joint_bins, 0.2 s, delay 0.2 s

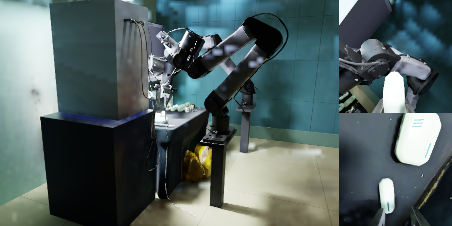R joints 51 137 124 -63 0 -68, 330 95 49, 13 17 -98, 87 45 20, 32. L joints 0 51 15 64 64 -73, 216 158 293, 38 -90 19, -69 -14 71, 20. Camera -209 1203 270, 40 -89 -21, -91 -41 0

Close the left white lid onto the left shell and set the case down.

128 131 127 129 128 127 92 128 128 128 128 128 128 26
